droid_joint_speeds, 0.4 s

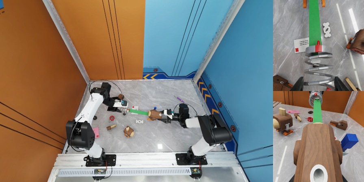R joints 6 95 26 36 -69 -42, 280 -115 92, 20 96 -20, 97 -16 18, 52. L joints -8 93 83 -72 33 95, 303 173 176, 4 -55 -83, -96 20 -18, 47. Camera -113 53 892, 63 0 -78, -1 -100 -2

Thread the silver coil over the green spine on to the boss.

[0.00, 0.00, 0.00, 0.00, -0.01, -0.01, 0.87, -0.43, 0.00, -0.16, 0.41, -0.09, -0.48, 0.97]
